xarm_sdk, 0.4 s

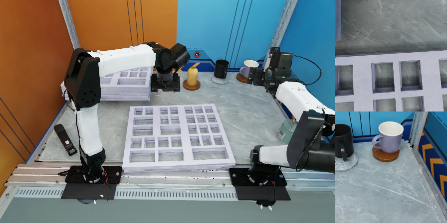R 334 -369 241, 89 -23 -39, -23 -97 4, 93. L 300 44 183, 50 -2 -86, 1 -100 3, 70. Camera -385 33 676, 74 0 -67, 1 -100 1
right.set_servo_cartesian([333.7, -368.6, 241.5, 173.7, -67.0, -7.8])
right.set_gripper_position(850)
left.set_servo_cartesian([299.6, 44.2, 182.6, 178.2, -30.1, 1.7])
left.set_gripper_position(644)

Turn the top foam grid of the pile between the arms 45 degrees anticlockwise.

right.set_servo_cartesian([333.7, -368.5, 241.6, 173.9, -67.1, -7.9])
left.set_servo_cartesian([250.4, 8.2, 175.5, 180.3, -30.7, 4.3])
left.set_gripper_position(648)
